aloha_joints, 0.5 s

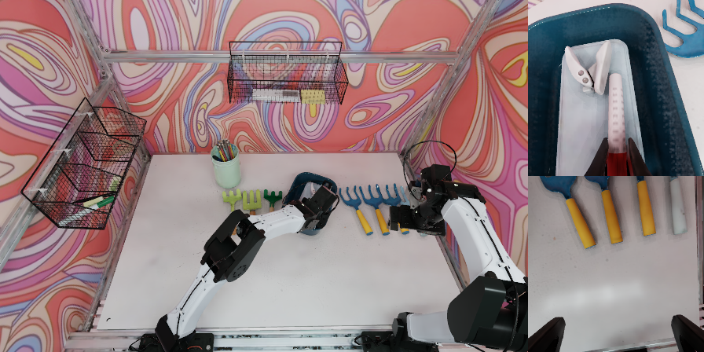R joints -10 80 72 -68 0 -1, 277 -356 176, 22 -4 -97, -18 -98 0, 96. L joints -51 134 102 -18 -18 -10, 417 -119 55, 62 -27 -73, -52 -84 -13, 17. Camera -123 67 899, 64 -1 -77, -1 -100 0
[-0.882, 2.339, 1.784, -0.314, -0.321, -0.168, 0.18, -0.174, 1.395, 1.249, -1.193, 0.001, -0.015, 1.00]

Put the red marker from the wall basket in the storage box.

[-0.882, 2.355, 1.793, -0.245, -0.324, -0.191, 0.00, -0.174, 1.395, 1.249, -1.193, 0.001, -0.015, 1.00]
